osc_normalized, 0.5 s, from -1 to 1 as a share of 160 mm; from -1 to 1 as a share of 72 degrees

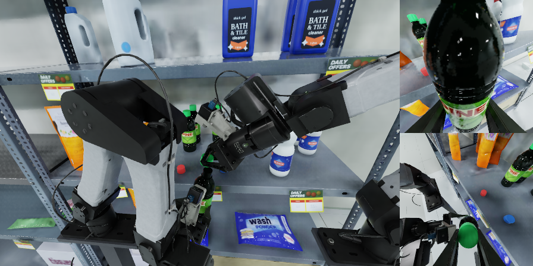R 96 44 172, 33 71 -63, 88 -46 -5, 30. L 100 76 7, 94 -31 -14, -33 -92 -21, 60. Camera -255 11 420, 89 13 -45, 12 -99 -5

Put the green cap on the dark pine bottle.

[-0.001, 0.002, 0.003, 0.001, -0.002, -0.003, 1.00, 0.000, 0.000, 0.000, 0.000, 0.000, 0.000, 0.58]
